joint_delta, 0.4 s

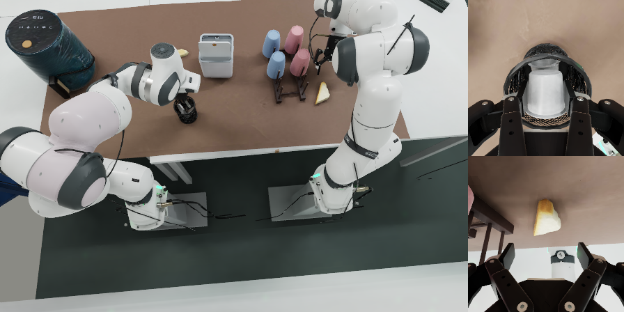R joints 22 23 -31 -109 13 83 -2, 411 -421 78, -69 16 -71, -23 -97 0, 87. L joints -19 -23 -20 -155 -11 133 31, 316 197 87, -1 0 -100, -84 -55 1, 43. Camera -221 28 1098, 29 -2 -96, -8 -100 -1

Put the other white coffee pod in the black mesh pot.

R500500500500500500500501 L500494498496502503489513
